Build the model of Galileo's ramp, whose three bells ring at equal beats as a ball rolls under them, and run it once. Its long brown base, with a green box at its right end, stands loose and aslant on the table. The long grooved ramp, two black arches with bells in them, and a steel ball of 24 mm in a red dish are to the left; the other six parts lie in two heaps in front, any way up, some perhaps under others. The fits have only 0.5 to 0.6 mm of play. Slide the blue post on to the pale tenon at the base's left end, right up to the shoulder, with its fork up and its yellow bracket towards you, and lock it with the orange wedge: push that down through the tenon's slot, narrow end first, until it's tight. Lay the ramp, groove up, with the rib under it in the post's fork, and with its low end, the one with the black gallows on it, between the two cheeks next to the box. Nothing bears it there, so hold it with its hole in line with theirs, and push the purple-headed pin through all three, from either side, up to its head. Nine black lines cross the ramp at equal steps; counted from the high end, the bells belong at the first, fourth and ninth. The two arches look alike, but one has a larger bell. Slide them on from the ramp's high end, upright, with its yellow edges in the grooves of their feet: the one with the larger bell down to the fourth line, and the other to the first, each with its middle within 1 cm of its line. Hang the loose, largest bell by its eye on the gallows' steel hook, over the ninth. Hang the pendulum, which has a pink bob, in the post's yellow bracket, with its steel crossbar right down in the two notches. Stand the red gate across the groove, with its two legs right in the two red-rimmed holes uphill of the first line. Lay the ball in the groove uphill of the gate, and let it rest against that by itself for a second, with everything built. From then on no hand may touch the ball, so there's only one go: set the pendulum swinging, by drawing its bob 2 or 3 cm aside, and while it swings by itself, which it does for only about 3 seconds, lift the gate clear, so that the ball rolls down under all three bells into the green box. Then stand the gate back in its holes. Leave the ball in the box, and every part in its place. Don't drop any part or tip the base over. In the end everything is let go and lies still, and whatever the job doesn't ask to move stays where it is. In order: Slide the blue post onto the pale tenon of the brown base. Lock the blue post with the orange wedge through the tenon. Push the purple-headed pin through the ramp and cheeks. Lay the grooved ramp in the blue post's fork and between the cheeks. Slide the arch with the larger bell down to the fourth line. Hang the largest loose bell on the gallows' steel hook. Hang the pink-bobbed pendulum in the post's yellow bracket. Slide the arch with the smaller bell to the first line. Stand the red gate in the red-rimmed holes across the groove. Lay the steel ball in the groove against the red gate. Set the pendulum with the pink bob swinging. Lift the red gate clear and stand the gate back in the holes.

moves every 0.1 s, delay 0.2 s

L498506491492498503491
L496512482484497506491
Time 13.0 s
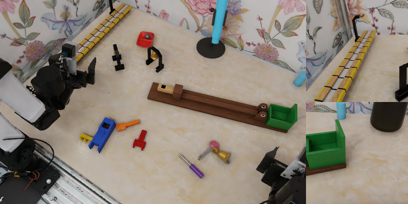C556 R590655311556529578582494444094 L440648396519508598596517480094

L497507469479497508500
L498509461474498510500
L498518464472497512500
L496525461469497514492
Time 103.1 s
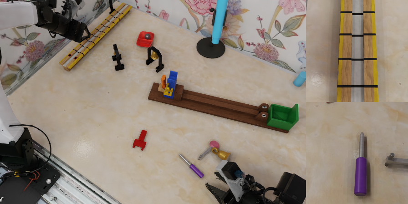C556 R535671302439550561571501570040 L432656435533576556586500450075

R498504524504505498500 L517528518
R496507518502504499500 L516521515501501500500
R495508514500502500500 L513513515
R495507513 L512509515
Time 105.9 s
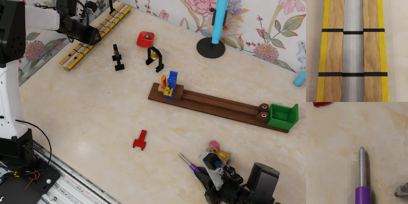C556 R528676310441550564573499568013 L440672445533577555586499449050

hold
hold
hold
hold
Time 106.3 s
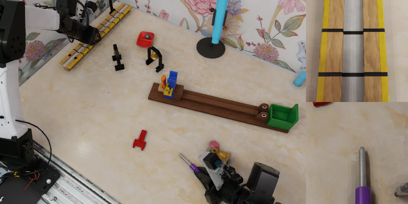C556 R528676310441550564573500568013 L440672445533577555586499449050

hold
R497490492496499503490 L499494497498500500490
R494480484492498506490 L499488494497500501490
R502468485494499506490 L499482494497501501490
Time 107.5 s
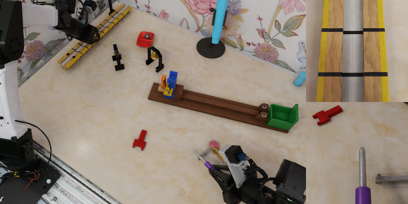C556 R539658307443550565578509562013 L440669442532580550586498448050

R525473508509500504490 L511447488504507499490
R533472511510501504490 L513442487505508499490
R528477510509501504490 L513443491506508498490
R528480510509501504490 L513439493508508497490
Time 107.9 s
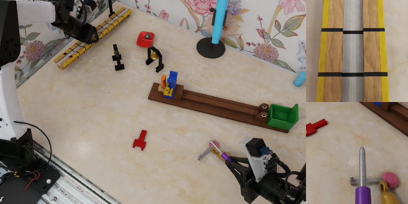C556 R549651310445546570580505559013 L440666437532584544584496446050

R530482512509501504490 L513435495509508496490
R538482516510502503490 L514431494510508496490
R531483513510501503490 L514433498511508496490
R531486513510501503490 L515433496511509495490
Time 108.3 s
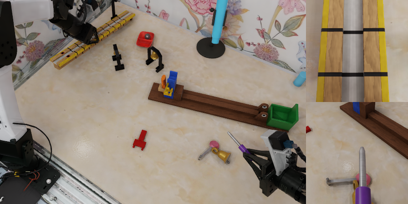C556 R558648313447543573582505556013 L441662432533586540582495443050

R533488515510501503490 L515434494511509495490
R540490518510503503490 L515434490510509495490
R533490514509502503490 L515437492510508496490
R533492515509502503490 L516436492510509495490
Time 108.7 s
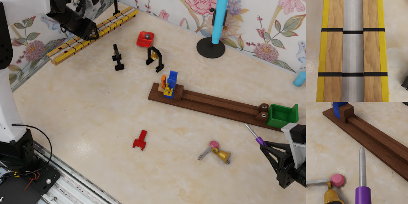C556 R571647318450539577585503553013 L444654428535585538578496438050

R536493517510502503490 L517436491510510495490
R542496520510503503490 L517435488510510495490
R535496516509503503490 L515439489510509495490
R535497515508502503490 L518434484510510495490
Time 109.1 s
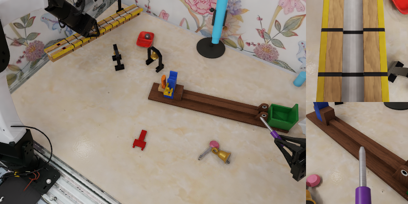C556 R582648323453536580587503550013 L447647425537586536575496434050

R536498516508502503490 L521430480509512495490
R531497513508502502490 L519435483509511495490
R518497507507501503490 L521433479509512494490
R507493502506500502490 L521434474508513494490
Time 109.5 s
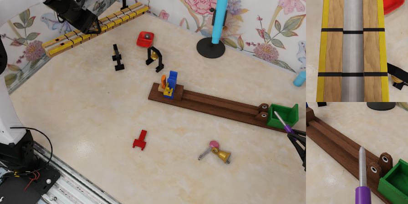C556 R592651328456534583589502546013 L451639420539586534570497428050

R505491502507499502490 L518441477508511495490
R504492502506499502490 L521439474508513495490
R504492501506499502490 L523438471508514494490
R504494501505499501490 L519443476507512494490
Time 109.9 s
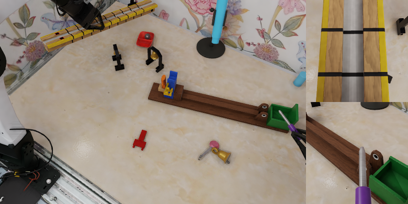C556 R593650328456533584589502546013 L456631415542586530563497422050

R503496500504499501490 L522442472507513494490
R502497501 L524442469507514494490
L520447473507512494490
L524449470507514494490
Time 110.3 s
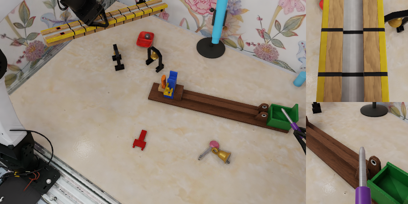C556 R594649328455529585589502546013 L461624410544586527556497417050

L525452468506515494490
L521455473506513494490
L527457471506514494490
L530463470504515494490
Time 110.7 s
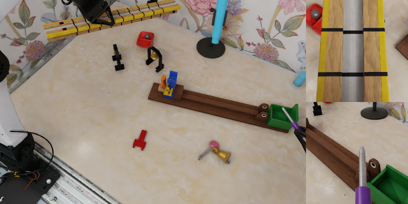C556 R594648329455528585588501547013 L469615402548585522544499410050

L525468475504513495490
L529473475503515495490
L531478475502516495490
L526479479502513495490
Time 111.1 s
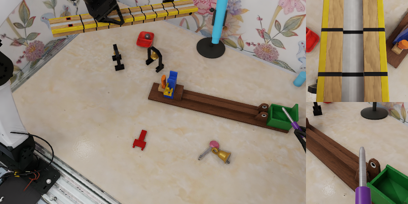C556 R594648329455528585588501547013 L477610395551584518533500406050

L531481476503515494490
L534482475503516494490
L530481479503514493490
L533484479503515493490
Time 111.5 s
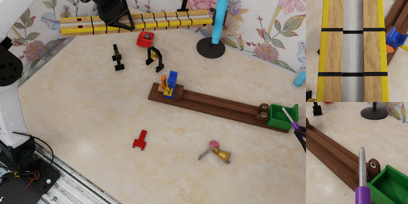C556 R594648329455528585588501547013 L486611389551585511521500402050

L534488479502515493490
L529486483503513493490
L532489481502514493490
L535492481502515493490
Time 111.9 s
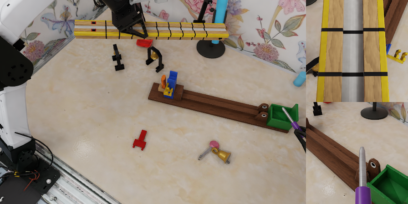C556 R594648329455528585588501547013 L496614384551586505509500400050

L529488485502512492490
L532492484502513492490
L534495484502514491490
L530490488503512491490
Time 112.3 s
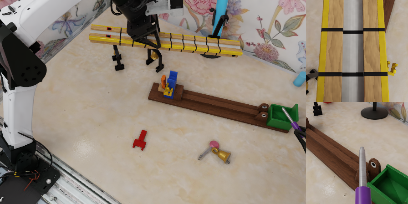C556 R594648329455528585588502547013 L504619380550587498498499400050

L534494487502513491490
L535496488502513491490
L530492490502511490490
L530497489501511491490
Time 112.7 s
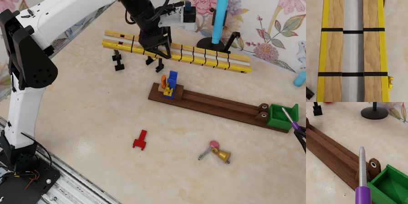C556 R594648329455528585588502547013 L512626377549587493488499401050

L531500488500512491490
L527496490500510491490
L529497490500510491490
L527494491500508491490
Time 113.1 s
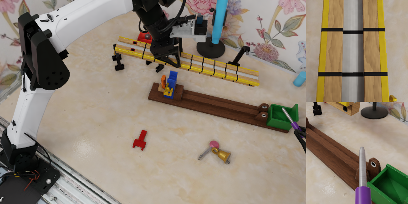C556 R594649329455528585588502547013 L518632375547587490481499402050

L527491492500507491490
L522486493500506491490
L520483492500505491490
L518482492500505491490
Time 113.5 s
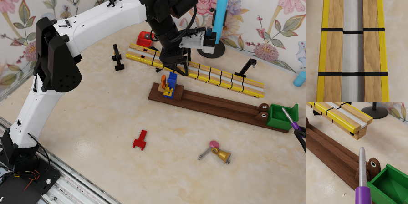C556 R594649329455528585588502547013 L525640373546588487476498403050

L518481492500504491490
L516480493500504491490
L515481493499503491490
L514481493499503492490
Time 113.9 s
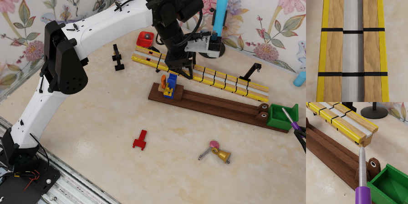C556 R594649329455528585588502547013 L528642372546588486474498403050

L515480493499503492490
L516481492499503492490
L513481491499503493490
L509480491498502493490
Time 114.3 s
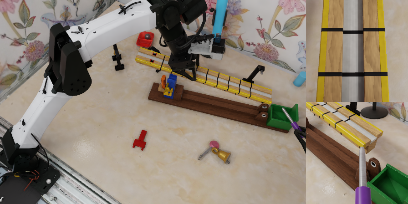C556 R594649329455528585588502547013 L531643372547587486473499404050

L507478494498502493490
L505478495498501493490
L505477495498501493490
L505478495498501493490
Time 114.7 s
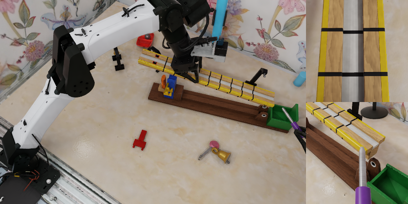C556 R594649329455528585588502547013 L532643371547587485472499404050

L505478496499501493490
L504480497499501494490
L502484498500501495490
L501487499500501497490
L499492499
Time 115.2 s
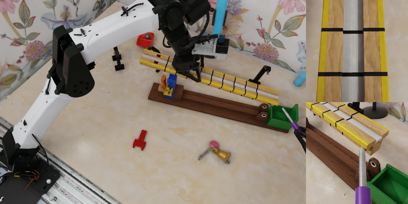C556 R594649329455528585588502547013 L533641370550585483471498404050

L498493500
L498499499
L497501499
L497501499
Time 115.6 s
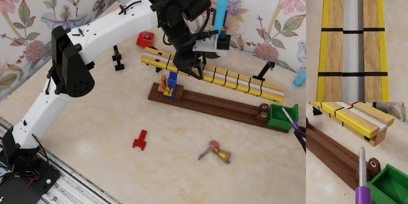C556 R594649329455528585588502547013 L534638370552583483470499405050

L498501500
hold
hold
hold
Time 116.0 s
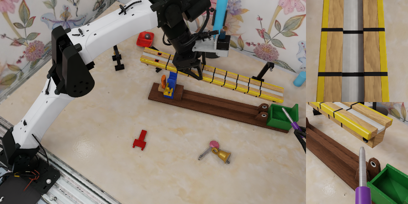C556 R594649329455528585588502547013 L534638369552584483470499405050

hold
hold
R504502503500506494490 L499505501502499502490
R508503507500512487490 L499511502502499505490
R503505504498520487490 L499516502502499506490
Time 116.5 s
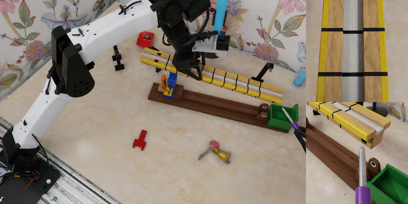C556 R595649329456528585589501546013 L533638369551584482470498405050

R498496503498524487490 L500520503503499508490
R495489503499527488490 L506527503502499507490
R497488503500530488490 L509533503502499507490
R499492500500532489490 L507537503501499507490
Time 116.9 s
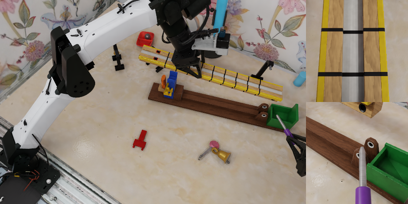C556 R590656327473539588595498530013 L534636370551585486471501404050

R499495498499533490490 L504536503500499507490
R500494497500533490490 L503533504500499505490
R500493496500534489490 L502533504500499505490
R496491497502532489490 L502532504500499505490
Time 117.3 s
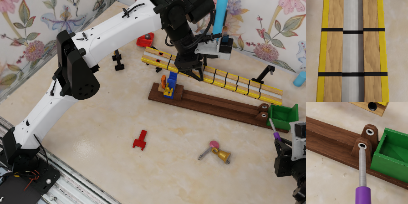C556 R584661326499548588600493505013 L535640369549586486470501404050

R492490497503531490490 L503521504502499502490
R500486498505524491490 L505514504
R504487503506519493490 L502515503502499502490
R507488508507515494490 L500510502
